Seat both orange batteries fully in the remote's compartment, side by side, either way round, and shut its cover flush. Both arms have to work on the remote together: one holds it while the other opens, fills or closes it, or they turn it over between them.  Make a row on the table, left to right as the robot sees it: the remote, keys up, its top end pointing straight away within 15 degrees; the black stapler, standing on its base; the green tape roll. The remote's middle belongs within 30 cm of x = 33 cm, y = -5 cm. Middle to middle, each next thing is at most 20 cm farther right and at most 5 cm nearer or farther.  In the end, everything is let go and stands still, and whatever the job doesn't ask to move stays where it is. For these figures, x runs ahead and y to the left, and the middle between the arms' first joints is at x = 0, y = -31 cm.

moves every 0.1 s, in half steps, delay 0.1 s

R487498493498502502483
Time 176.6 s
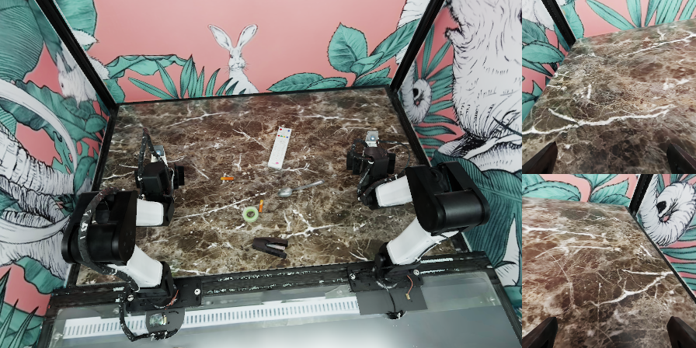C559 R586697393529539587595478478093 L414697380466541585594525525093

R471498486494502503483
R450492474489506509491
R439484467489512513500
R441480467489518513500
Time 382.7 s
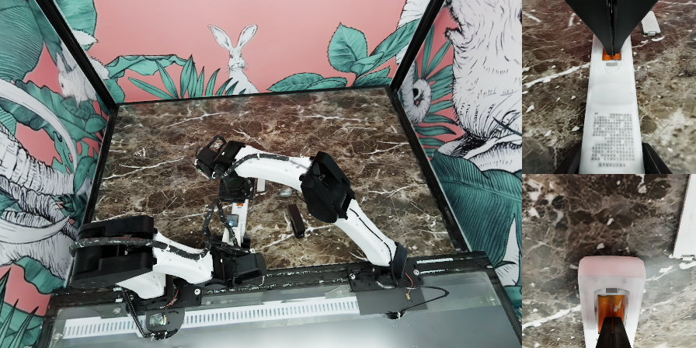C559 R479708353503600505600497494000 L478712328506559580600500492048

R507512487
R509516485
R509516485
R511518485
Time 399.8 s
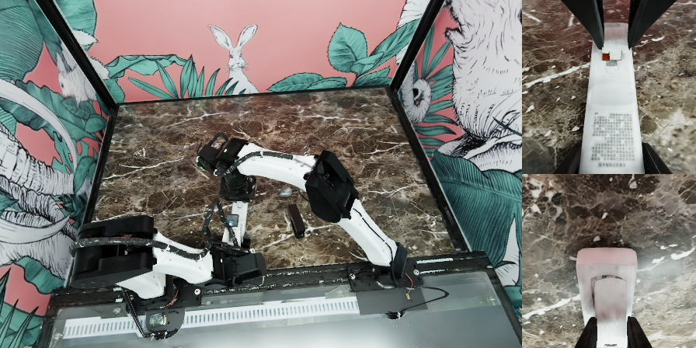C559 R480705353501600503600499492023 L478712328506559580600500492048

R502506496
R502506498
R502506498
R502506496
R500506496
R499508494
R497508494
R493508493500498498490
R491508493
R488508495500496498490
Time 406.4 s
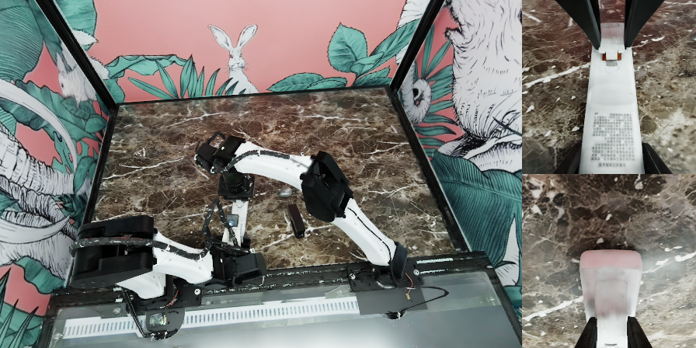C559 R479706353503600500600497492023 L478712328506559580600501492048

R498512526508502501490
R496512526508502501490
R496512526508502501490
R496512526508502501490
R496512526508502503490
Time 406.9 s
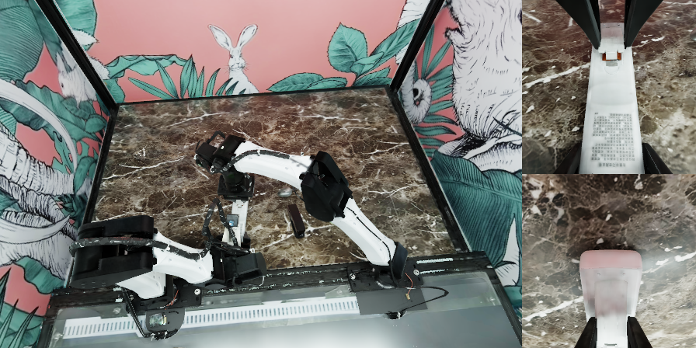C559 R479706353503600499600497492023 L478712328506559580600501492048

R496512526508502503490
R497506514504500500515
R498500504500500500515
R500498502500500500511
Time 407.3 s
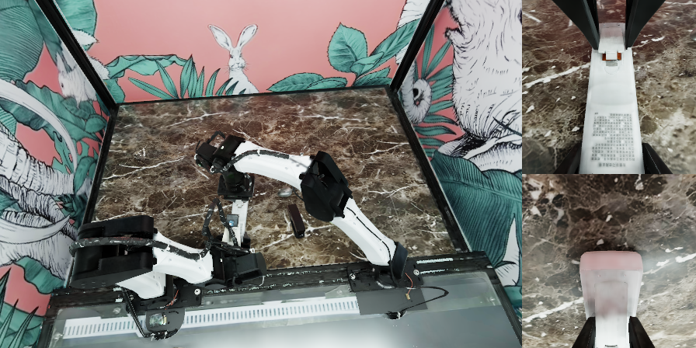C559 R479707354503600499600497492032 L478712328506559580600501492048

R499484494
R499484492
R499484492
R499484492
R499478492
R499472494
R497460490508498501500
R495448486514498503500
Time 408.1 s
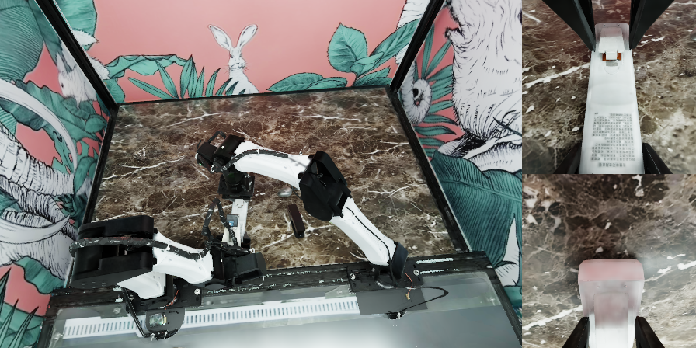C559 R479707355503600499600497491037 L478712328506559580600501492048

R495454486512498503500
R495454488510500505500
R498456496507500507500
R500456500507502507500
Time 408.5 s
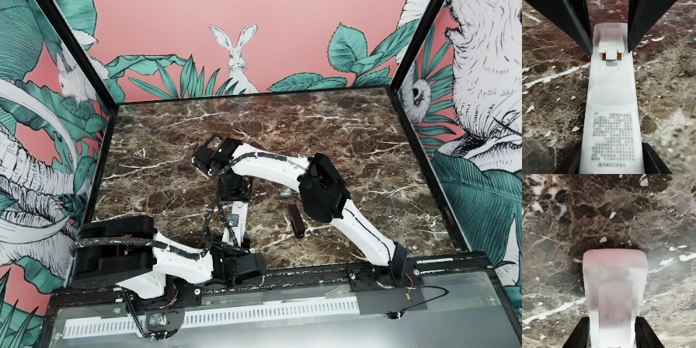C559 R478706353505600501600495493037 L478712328506559580600501492048

R500456500507502507500
R500456500507502507500
R498462500506500504500
R500478498
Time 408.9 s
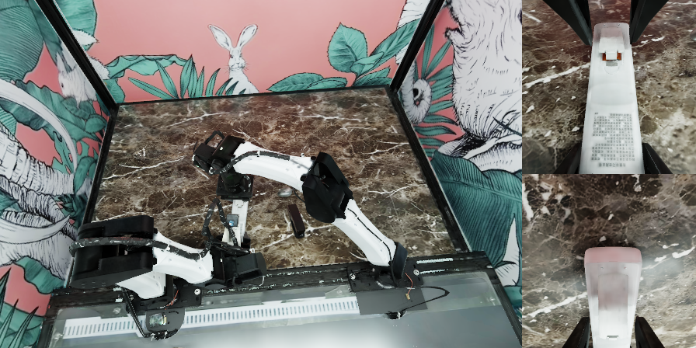C559 R478703353503600503600498492037 L478712328506559580600501492048

R500496496
R498502496
hold
hold
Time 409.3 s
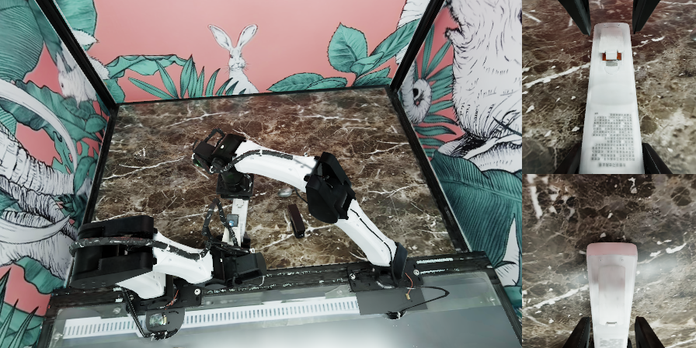C559 R478701353502600504600498492037 L478712328506559580600501492048

R498502502
R496502502
R498504502
R498506502
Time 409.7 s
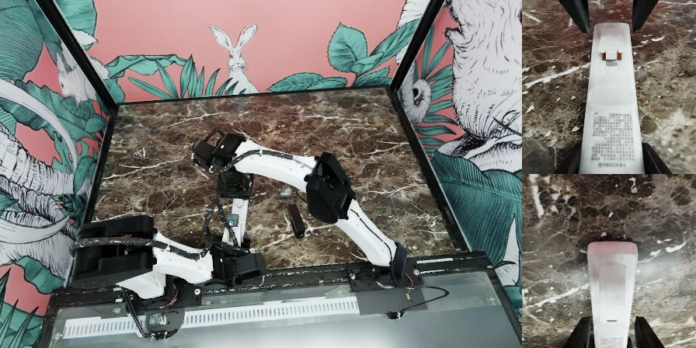C559 R478700353502600505600498492037 L478712328506559580600501492048

R500508500
R500508500
R500508500
R500508500
R502508500
R502508500
R502508500
R502508500
R502506500
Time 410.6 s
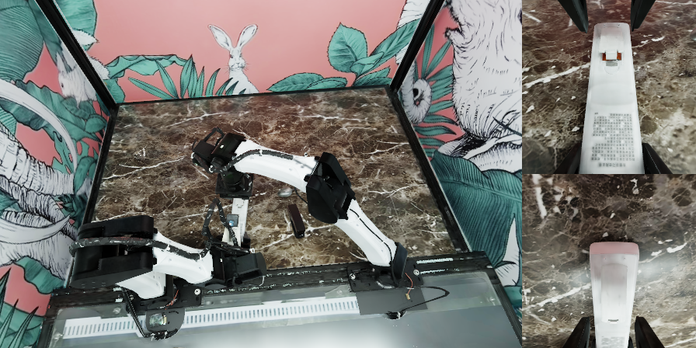C559 R478700353502600505600498492037 L478712328506559580600501492048

hold
hold
R500502500500500500462
R500504500500500500462
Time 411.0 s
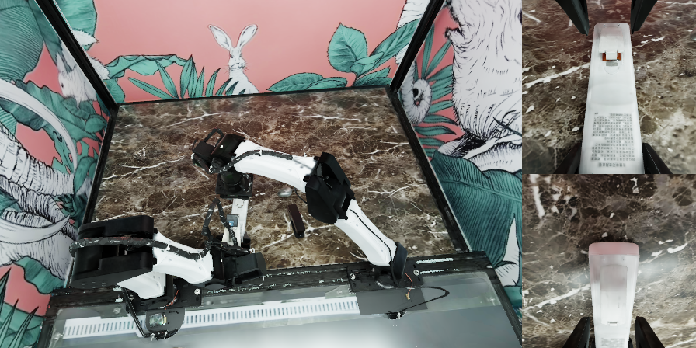C559 R478701353502600504600498492025 L478712328506559580600501492048

R502512498500500500486
R502520496
R504528496
R500526498504500502500
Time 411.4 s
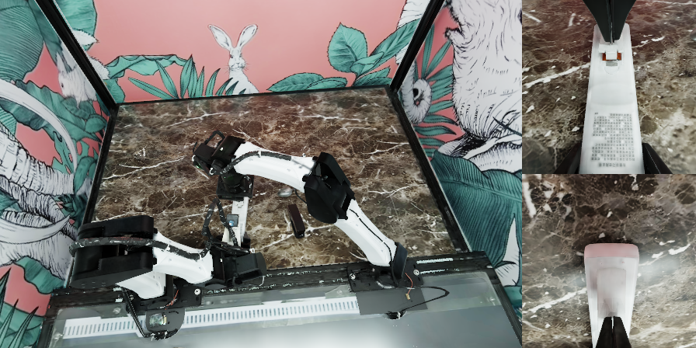C559 R479703352504600504600497492000 L478712328506559580600501492048

R498520502
R498516506504500504500
R499514508
R503514508
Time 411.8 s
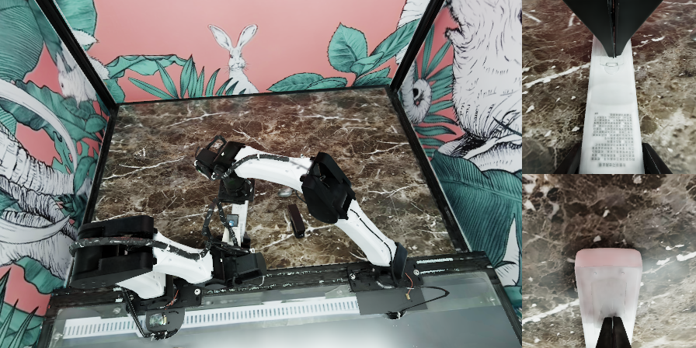C559 R479707352504600504600497492000 L478712328506559580600501492048

R503514506
R505520508
R507524511
R507524511
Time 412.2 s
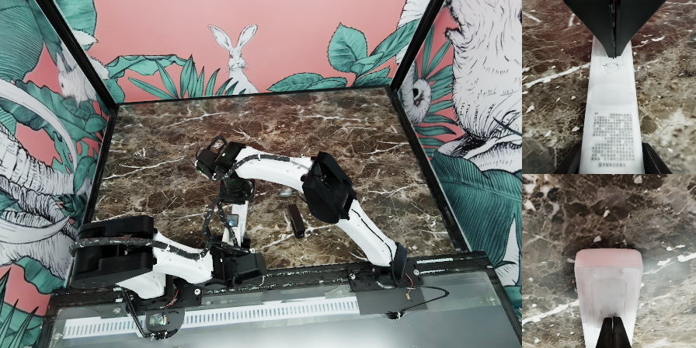C559 R479708352503600505600498492000 L478712328506559580600501492048

R509526511
R511528513
R511528513
R511528513
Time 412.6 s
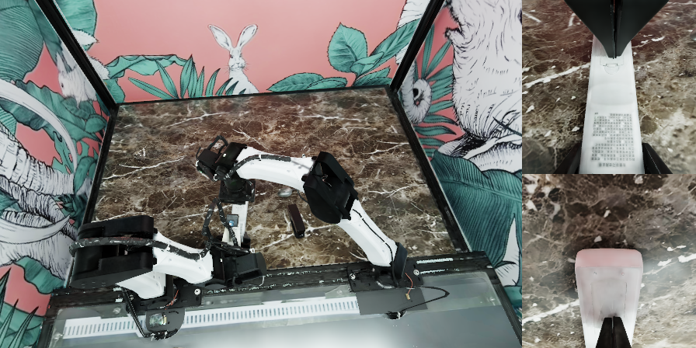C559 R479708352502600505600499493000 L478712328506559580600501492048

R511528513
R511528513
R511528513
R511528513
R511528513
R511528513
R509522511
R507514511
R503496510
R499478508
R497462508
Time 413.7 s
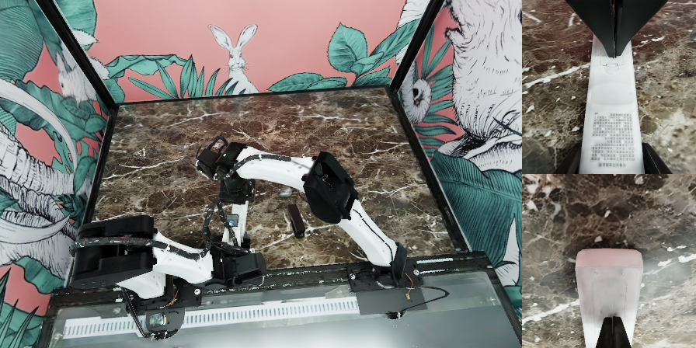C559 R479707352502600505600499493000 L478712328506559580600501492048

R498446502
R504450498
R506462495
R512482495
